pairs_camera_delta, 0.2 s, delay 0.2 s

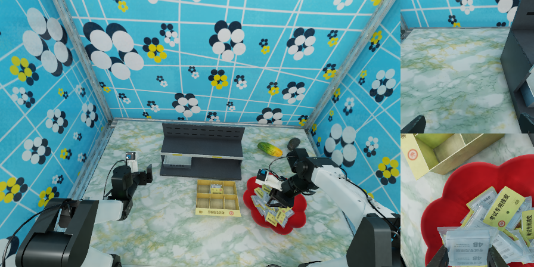R 267 253 721, -41 62 67, 45 -50 74, 37. L -265 142 825, 0 -41 91, 100 2 1, 93. Camera 797, 3 -67 -74

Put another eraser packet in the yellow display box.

R: position x=-95 y=-37 z=+36 rotation rx=+4.2 ry=+1.2 rz=-27.5 grip=-4 | L: position x=+0 y=+0 z=+0 rotation rx=+0.0 ry=+0.0 rz=+0.0
